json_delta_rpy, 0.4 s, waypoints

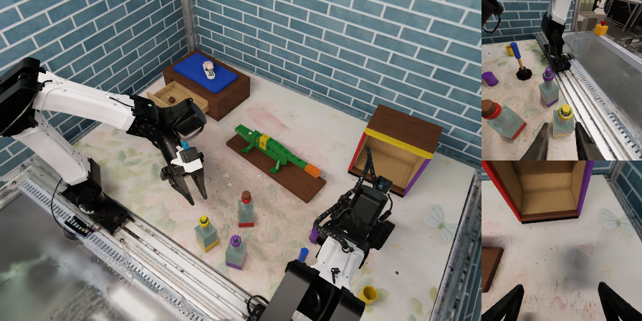R 331 -318 104, 78 -7 -62, -8 -100 1, 83. L 118 20 161, -39 -83 -40, -92 39 8, 30. Camera -164 -296 817, 51 35 -78, 57 -82 0

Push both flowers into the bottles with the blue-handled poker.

{"right": {"position": {"x": -65.7, "y": 23.2, "z": 23.4}, "rotation": {"roll": -0.3, "pitch": 15.6, "yaw": 2.0}, "grip": 0.68}, "left": {"position": {"x": 39.7, "y": 84.1, "z": 24.9}, "rotation": {"roll": 16.7, "pitch": 1.3, "yaw": 38.2}}}
